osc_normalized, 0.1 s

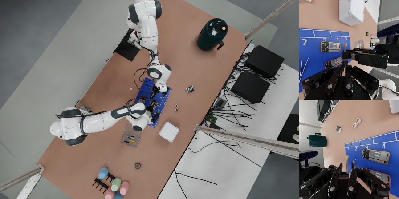R 477 -6 192, -2 70 -71, 1 -71 -70, 36. L 438 0 195, 1 -71 -71, 2 -71 71, 9. Camera 513 -136 1423, -7 10 -99, 84 54 0

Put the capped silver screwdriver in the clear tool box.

[0.002, -0.002, -0.003, 0.002, -0.006, 0.005, 1.00, 0.000, 0.000, 0.000, 0.000, 0.000, 0.000, 1.00]
